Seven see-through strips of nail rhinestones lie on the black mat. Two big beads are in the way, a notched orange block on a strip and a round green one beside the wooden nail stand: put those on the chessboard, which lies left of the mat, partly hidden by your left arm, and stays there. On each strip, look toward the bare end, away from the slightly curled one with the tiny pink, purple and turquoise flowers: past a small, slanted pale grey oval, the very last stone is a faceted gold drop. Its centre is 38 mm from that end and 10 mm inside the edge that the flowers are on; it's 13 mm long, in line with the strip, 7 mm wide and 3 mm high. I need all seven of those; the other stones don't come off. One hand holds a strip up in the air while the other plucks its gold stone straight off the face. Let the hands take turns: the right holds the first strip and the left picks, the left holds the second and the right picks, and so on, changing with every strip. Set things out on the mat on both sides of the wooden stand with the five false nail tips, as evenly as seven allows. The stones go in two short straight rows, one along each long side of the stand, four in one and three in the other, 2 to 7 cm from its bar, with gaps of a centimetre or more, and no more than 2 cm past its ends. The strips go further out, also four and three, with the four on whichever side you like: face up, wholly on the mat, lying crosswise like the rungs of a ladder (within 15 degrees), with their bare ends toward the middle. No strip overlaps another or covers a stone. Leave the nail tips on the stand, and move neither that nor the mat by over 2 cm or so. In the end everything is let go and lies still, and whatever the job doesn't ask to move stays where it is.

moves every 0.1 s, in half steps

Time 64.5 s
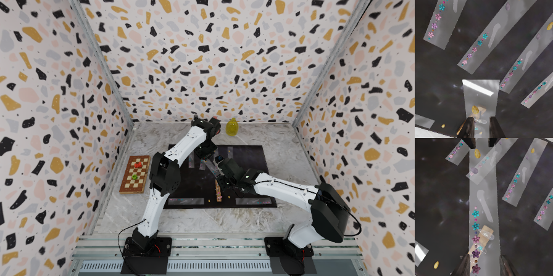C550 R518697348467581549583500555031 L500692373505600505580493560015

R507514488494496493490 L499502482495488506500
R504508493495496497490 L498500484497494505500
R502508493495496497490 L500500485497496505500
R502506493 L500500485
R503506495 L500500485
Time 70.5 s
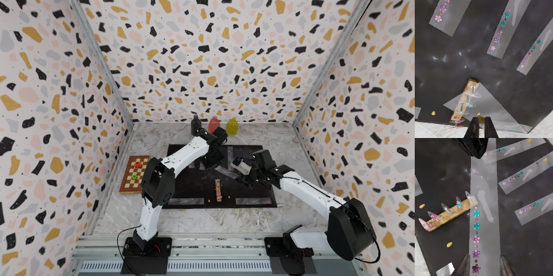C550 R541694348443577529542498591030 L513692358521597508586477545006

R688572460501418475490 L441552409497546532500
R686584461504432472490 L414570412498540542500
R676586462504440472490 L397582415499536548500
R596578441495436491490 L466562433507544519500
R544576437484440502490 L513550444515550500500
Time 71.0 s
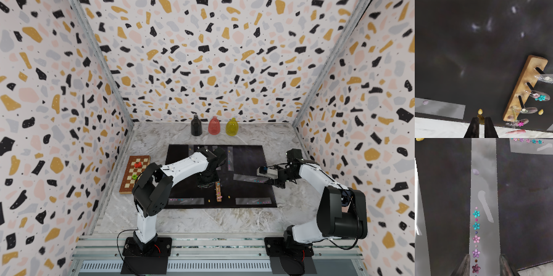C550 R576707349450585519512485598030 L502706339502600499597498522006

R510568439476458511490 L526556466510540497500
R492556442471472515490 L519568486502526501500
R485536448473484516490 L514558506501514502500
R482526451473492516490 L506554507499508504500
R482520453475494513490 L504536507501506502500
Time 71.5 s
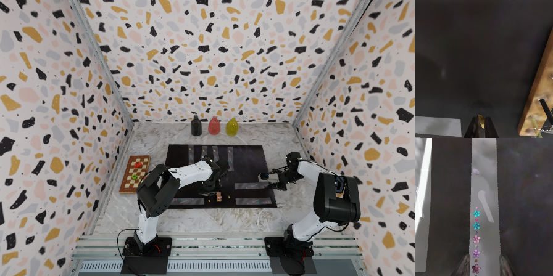C550 R578714347448585508499489599030 L503715334499600497599501510006

R482518451474496512490 L504520507504506499500
R484516452474496512490 L507514509504506499500
R484516452474496512490 L504514507504504499500
R484516452474498512490 L504514507
R484516452474498512490 L504514507
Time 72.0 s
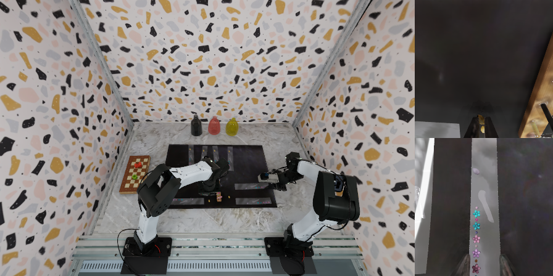C550 R578715346447584506498491600030 L504716335499600498600501509006

R485512454478498510490 L503512503
R487506462482498509490 L502510501
R490502472487500506490 L502504501
R493500483491500505490
R496498493
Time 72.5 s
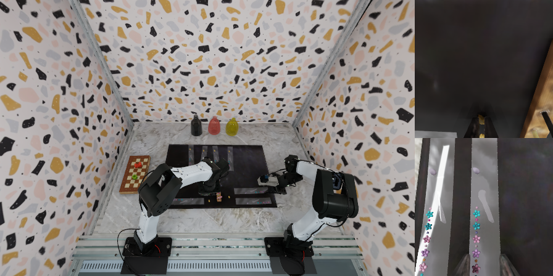C550 R577717341445583498497500600030 L504718335500600499600500508006

hold
hold
R499500504
R501500504
R501500504
hold
R501500504
R501500504
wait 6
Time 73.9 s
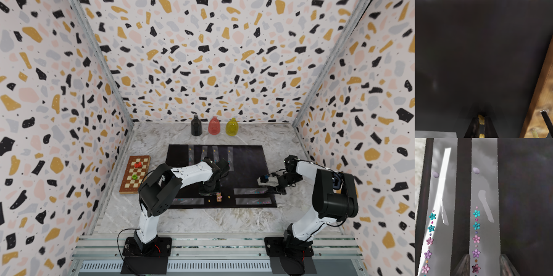C550 R576716340443582497497501600030 L504718335500600499600500508006

R501500504502500499514 L500500500500500500514
R501500502502502499513 L500500500500500500510
R501500502502502499510 L499500498500500500505
L499500498
L500500500
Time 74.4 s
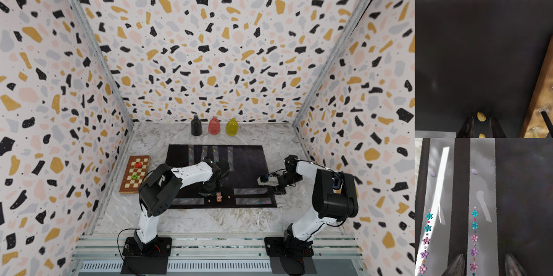C550 R576717341444583498497500600043 L504718335500600499600500508016

hold
hold
R501482502508500498500 L504472505506500492500
R502462508518500497500 L509444510513500486500
R500430523533506491500 L504412530525500478500
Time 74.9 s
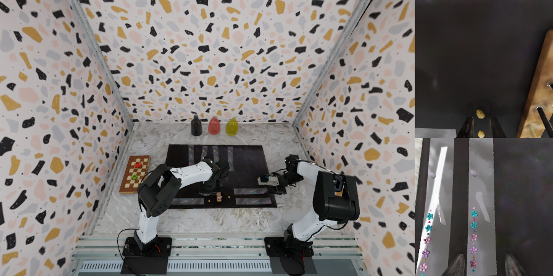C550 R576714342444583503498496600043 L505715336502600501600498508016

R499406534541512484500 L499384546538500472500
R484418540526538474494 L469408582547500482509
R471442546507560467494 L445446612554498493509
R464470548486580467491 L420482642559494504514
R472480556478596467494 L412494656565494508509
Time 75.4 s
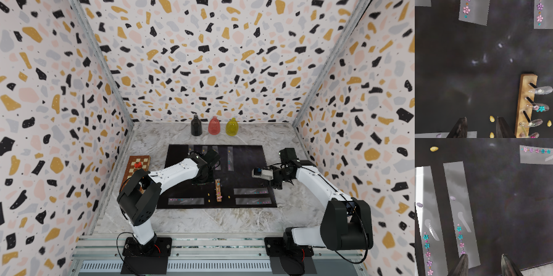C550 R569701346460589520518486597033 L496705350506597525599491508030

R481474566476606467492 L418482663569498507513
R484472569477610469495 L426466671576500505509
R484476561469612473492 L438468659570500505510
R483478551466610476494 L446478645562500505506
R483478542466608483492 L469496603543502504500
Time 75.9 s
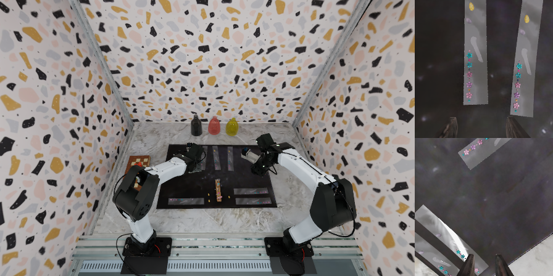C550 R561696358486597517569497573021 L480707374500584554599495509046

R480478533466604485495 L485520565524504505500
R483480521468594490494 L497514534514504504500
R482482518471584492500 L499498527513502501500
R488486510476566495500 L500486523512500499500
R491490505482550495500 L500484523512500497500
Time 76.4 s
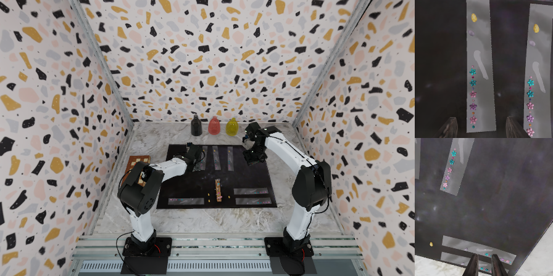C550 R556692365493600504596505529014 L479711377498582557600498507046

R495494497488530495500 L500486521512500497500
R495496497494516495500 L499486519512500497500
R496498501499506496500 L499488517510498497500
R493500506 L497492511506498498500
R494500508 L496494507
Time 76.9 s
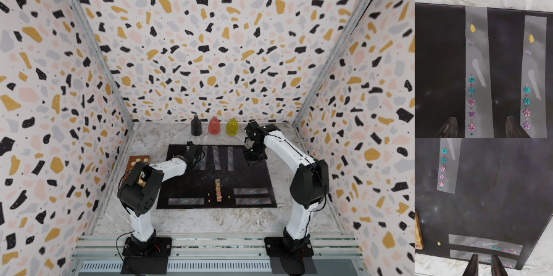C550 R556691363494600500598506518014 L479710380499580560600497506046

R493500510 L497496503
R495500510
R498500509
R501500504
R503500503
R503500503
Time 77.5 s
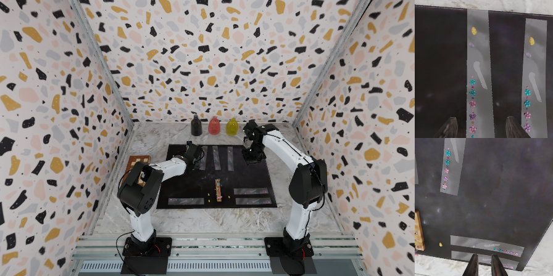C550 R555692364494600500598506519014 L479710380499580561600496507046

R501500504
hold
hold
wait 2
L500516494497498503500
L499532490493496504500
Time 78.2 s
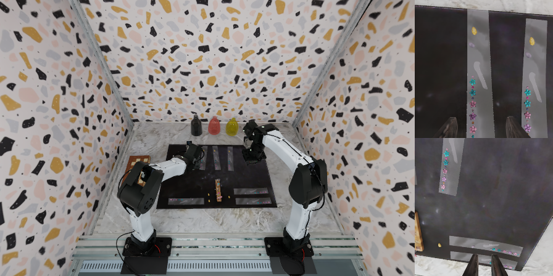C550 R555691364495600501598505519014 L479710380498579561600497507046

L499540488489496505500
L498550486487496506500
L499548488487496506500
L501538489491498505500
L502526493494498502500
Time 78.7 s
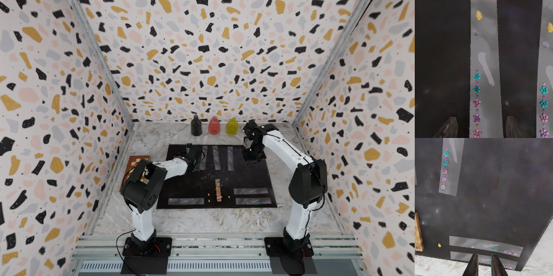C550 R555692364495600501598505519014 L478715379495582557600500508046

L505518494
L505516494
L505516494
L505516494
L505516494
L505516494
L505512496
L503504497
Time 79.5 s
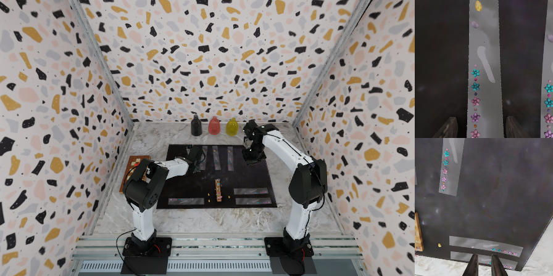C550 R555692364495600501598505519014 L478717378495583556600500509046

hold
hold
hold
L500498500500500500474
L501498502500500500474
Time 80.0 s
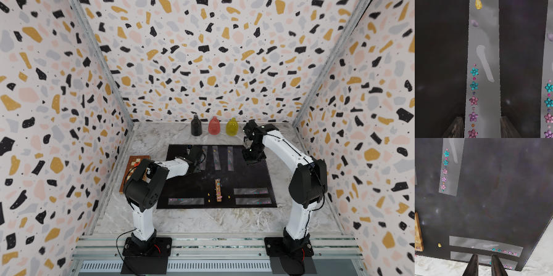C550 R555692364495600501598505519014 L478717378495583555600500509035

L500498500500500500486
L501498502500500500490
L501498502500500500490
L500498500500500500490
R488500503500514500500 L504470505507500496490
R475502507500526500500 L505440509514500492490
R462504511500540500500 L533406491518512489490
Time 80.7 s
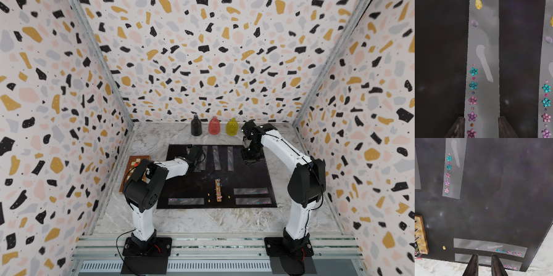C550 R553691365495600501599505513014 L479715378496582557600499509031

R458506512498548499500 L559376473523526485490
R458506512498554499500 L593400434512546492490
R460504514499558498500 L612440403499560498490
R463504509497560497500 L620482382488568508490
R465504508497560497500 L619500372483572513490
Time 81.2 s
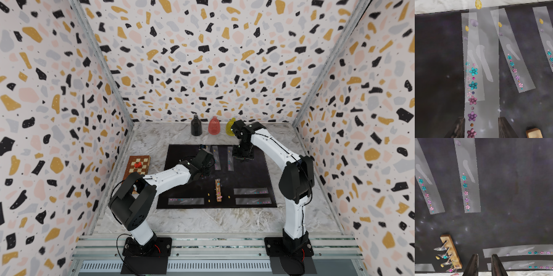C550 R542692369494600504599506484014 L499700365516578560598496479031

R465506508497560497500 L611498379487570514490
R469508507496560495500 L605486387491566511490
R473506506496556495500 L582478416494552508490
R478506504496550495500 L566472439497542503490
R493506498496536495500 L540472472500526500490
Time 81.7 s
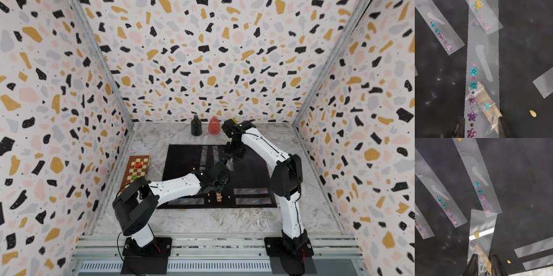C550 R533693372494600505589507456014 L516701346528583548585501448031

R507504494496524495500 L521478486499516498490
R515504494496514493500 L511482495499510498490
R515502496496508493500 L512480499499508496490
R513502496498506494500 L513478501500506494490
R513504496498504494500 L515478500500506494490
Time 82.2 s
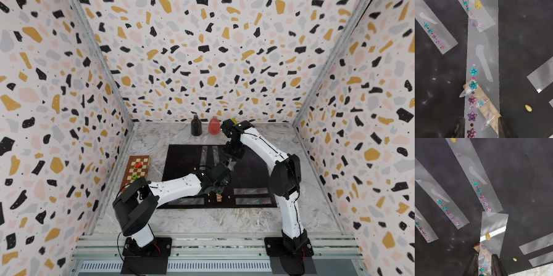C550 R533693371495600505586507449014 L517700345529584546583502444031

R513504496498502494500 L511482501500506494490
R511504495 L506484500
R509504495 L502488501
R505504496 L502490501
R503502497 L501494502
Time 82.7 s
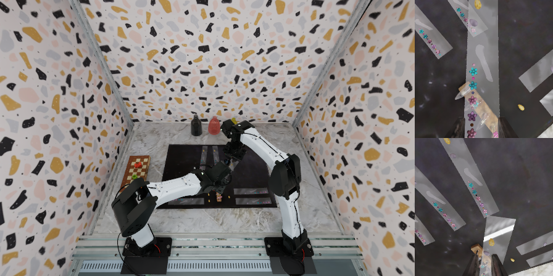C550 R534693371498600504586504449014 L518698344532583545581500442031

hold
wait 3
R503512495497504497500
R505526490495506491500
R505530490495506489500
R503530495495506491500
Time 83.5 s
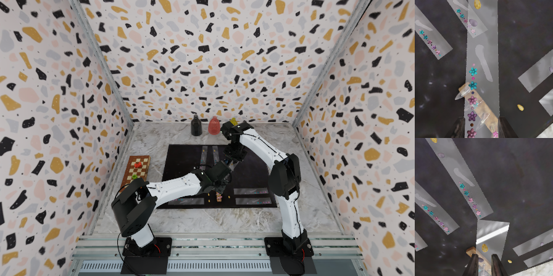C550 R535696370501600502584500446014 L518698344532583545581500442031

R499528496496504493500
R497526497494502495500
R496518499
R494512500
R494506500
